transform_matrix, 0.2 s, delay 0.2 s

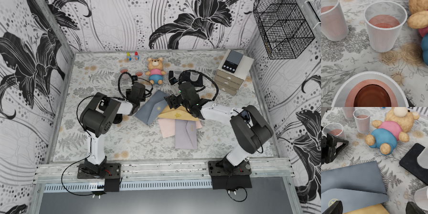R 362 -47 113, 66 47 -59, 58 -81 0, 76. L 444 146 28, 80 2 -59, 2 -100 -1, 58. Camera -166 21 995, 46 -1 -89, -3 -100 0
right matrix: 0.479 0.580 0.658 0.362 0.346 -0.814 0.466 -0.047 0.807 0.004 -0.591 0.113; gripper: 0.076
left matrix: 0.594 0.020 0.804 0.444 0.003 -1.000 0.023 0.146 0.804 -0.011 -0.594 0.028; gripper: 0.058

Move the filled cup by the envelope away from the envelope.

left matrix: 0.592 0.012 0.806 0.447 0.002 -1.000 0.013 0.146 0.806 -0.006 -0.592 0.032; gripper: 0.047
